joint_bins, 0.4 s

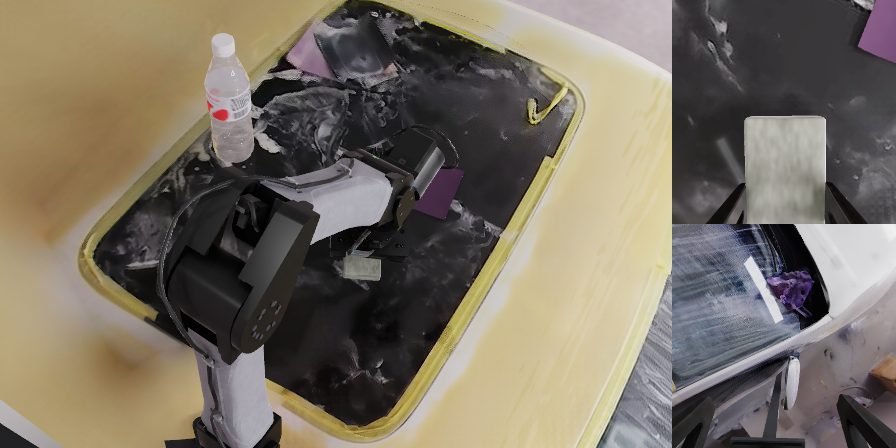R joints -12 77 99 -84 -6 -12, 276 -346 311, 47 2 -88, 3 -100 -1, 92. L joints 34 94 61 -39 -18 -29, 255 554 72, 6 42 -90, 92 -38 -11, 52. Camera 5 -6 886, 22 58 -78, 94 -35 0

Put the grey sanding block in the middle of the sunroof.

128 128 128 128 128 128 255 149 153 161 125 142 158 127
